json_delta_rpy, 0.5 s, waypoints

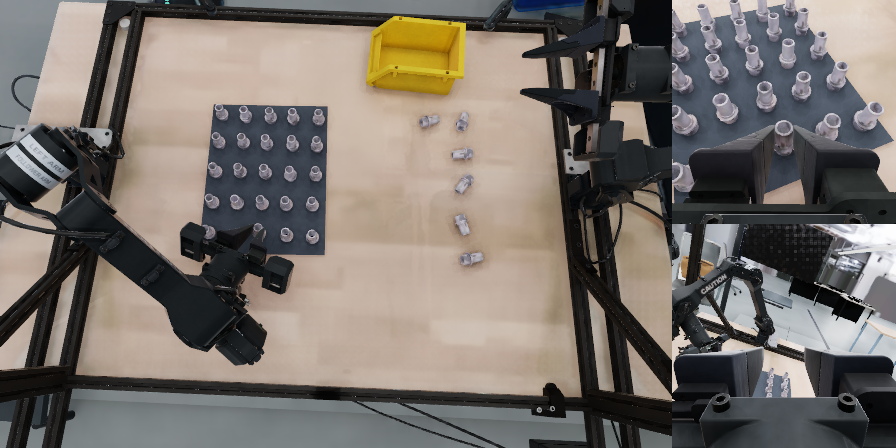R 5 -213 358, 2 100 -8, 94 1 35, 35. L -110 136 49, 77 -27 -58, -32 -95 1, 15. Camera -296 -3 768, 28 0 -96, 4 -100 1

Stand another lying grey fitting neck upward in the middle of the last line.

{"right": {"position": {"x": -0.5, "y": 4.0, "z": -4.5}, "rotation": {"roll": -0.9, "pitch": 0.2, "yaw": 0.2}}, "left": {"position": {"x": -0.4, "y": -0.2, "z": -5.9}, "rotation": {"roll": 0.6, "pitch": -1.2, "yaw": -1.4}, "grip": 0.44}}
